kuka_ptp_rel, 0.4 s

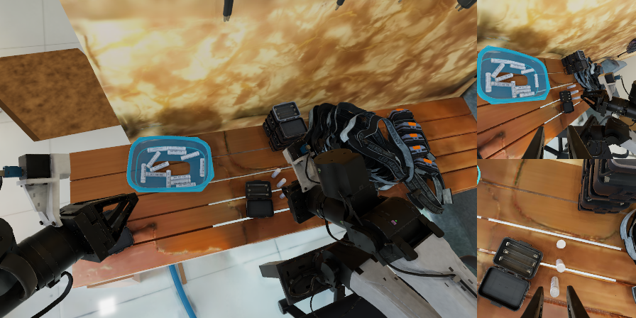R joints 12 36 22 -45 2 2, 183 -279 68, 51 7 -86, 14 -99 1, 25. L joints -46 59 35 -3 11 -47, 217 39 192, 47 -76 -45, -33 -63 70, 24. Camera 89 -30 615, 32 -26 -91, -32 -93 16

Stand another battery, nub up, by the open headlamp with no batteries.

R: PTP_REL {A1 8.34, A2 10.77, A3 7.79, A4 1.43, A5 0.83, A6 -5.34}
R: GRIP(24.6)
L: GRIP(25.3)
